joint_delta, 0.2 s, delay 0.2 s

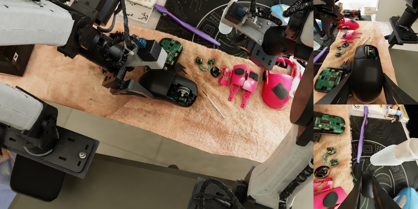R joints 1 103 53 -21 -37 -80, 349 -105 31, 25 60 -76, 97 -12 21, 23. L joints -10 78 25 -20 54 69, 182 39 55, 2 -83 -56, -100 -3 1, 62. Camera -104 -74 720, 34 13 -93, 35 -94 0

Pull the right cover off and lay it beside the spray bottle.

R500503499492504505495 L500500500500500500487
